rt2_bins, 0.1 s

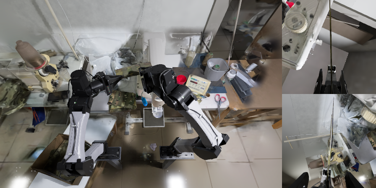R 262 -27 456, 81 46 -37, -33 -17 -93, 56. L 260 84 440, 50 -86 -9, 38 13 92, 3. Camera -192 -28 985, 54 1 -84, -1 -100 -3

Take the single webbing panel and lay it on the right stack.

0 130 129 128 128 128 128 163 128 128 128 128 128 128 255
